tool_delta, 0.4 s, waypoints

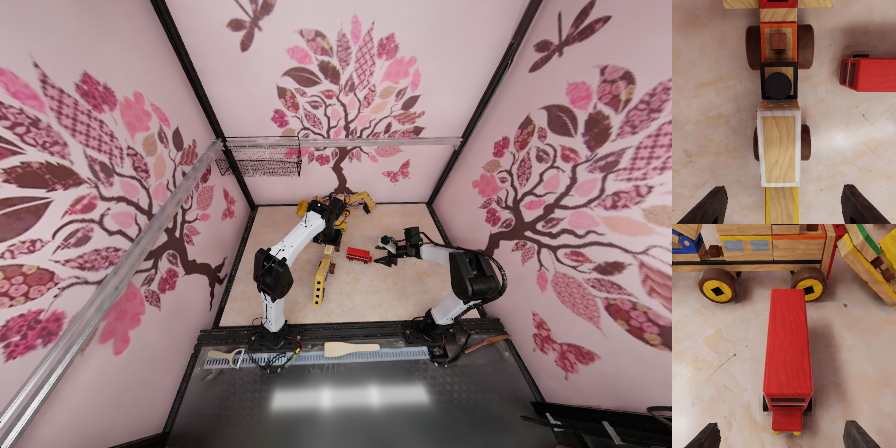R 201 785 469, -85 50 18, 21 0 98, 69. L -29 686 464, 3 99 16, 97 0 -22, 64. Camera 871, 0 77 64, 100 0 0

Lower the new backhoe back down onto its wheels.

R500500500500500500501 L504499497500502499501
